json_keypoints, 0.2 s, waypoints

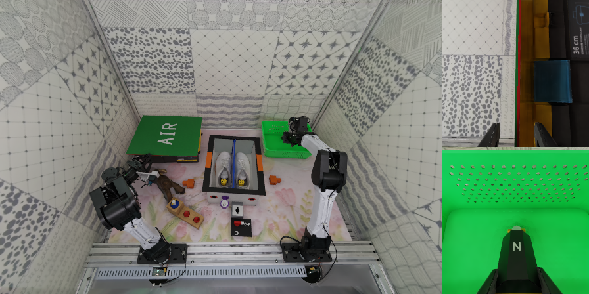R 590 -348 93, 67 -4 -74, -5 -100 1, 36. L 371 403 183, 85 -53 1, 1 0 -100, 35. Camera -132 80 886, 63 -2 -77, -1 -100 2
{"right": {"points": [510.2, -342.5, 182.1, 591.7, -319.6, 92.5, 588.7, -375.5, 93.0]}, "left": {"points": [270.0, 466.7, 182.1, 371.7, 402.6, 155.6, 371.2, 402.7, 210.5]}}

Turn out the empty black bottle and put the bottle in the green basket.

{"right": {"points": [514.6, -346.8, 171.7, 599.9, -343.5, 86.8, 598.3, -363.4, 86.7]}, "left": {"points": [270.1, 466.8, 182.3, 371.8, 402.6, 155.7, 371.3, 402.8, 210.8]}}
